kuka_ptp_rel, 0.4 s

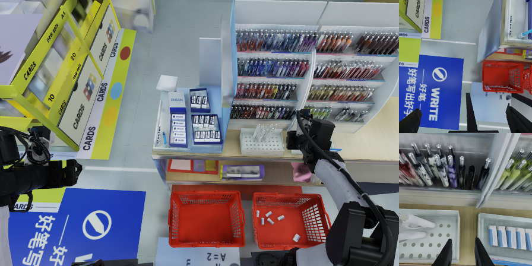R joints -13 95 61 -8 -5 -9, 450 -397 127, 74 -7 -67, -5 -100 4, 23. L joints 13 77 99 -84 7 12, 273 356 308, 49 -1 -87, 0 -100 1, 92. Camera 47 -8 871, 49 -3 -87, -5 -100 0

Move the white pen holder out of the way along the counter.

R: PTP_REL {A1 -0.01, A2 1.70, A3 -0.69, A4 3.51, A5 -0.01, A6 0.10}
R: GRIP(22.9)
